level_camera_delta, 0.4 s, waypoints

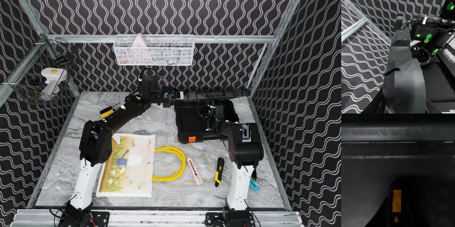R 217 861 661, -6 66 75, 100 1 8, 28. L 51 660 634, 91 27 30, 6 64 -76, 39. Camera 891, 0 78 62, 100 0 0

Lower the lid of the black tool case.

R500504496499500500518 L500500500500500500461
